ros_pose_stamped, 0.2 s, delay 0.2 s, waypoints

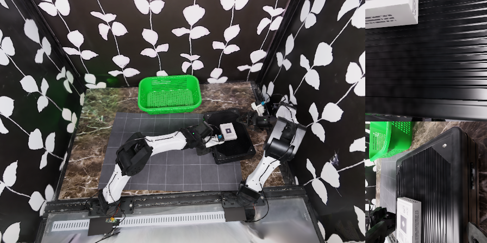R 351 -362 117, 36 71 -60, 5 -66 -75, 93. L 258 -175 47, 16 -53 -83, -99 -11 -12, 9. Camera -167 -14 979, 54 -3 -84, -6 -100 0
right_pose: {position: {x: 0.3511, y: -0.3620, z: 0.1170}, orientation: {x: -0.893, y: 0.055, z: -0.176, w: 0.411}}
right_gripper: {position: 0.0932}
left_pose: {position: {x: 0.2583, y: -0.1748, z: 0.0473}, orientation: {x: 0.702, y: -0.651, z: 0.249, w: 0.144}}
left_gripper: {position: 0.0090}

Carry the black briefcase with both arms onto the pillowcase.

right_pose: {position: {x: 0.3346, y: -0.3369, z: 0.1570}, orientation: {x: -0.876, y: 0.080, z: -0.138, w: 0.456}}
left_pose: {position: {x: 0.2636, y: -0.1852, z: 0.1053}, orientation: {x: 0.696, y: -0.648, z: 0.269, w: 0.152}}
left_gripper: {position: 0.0000}
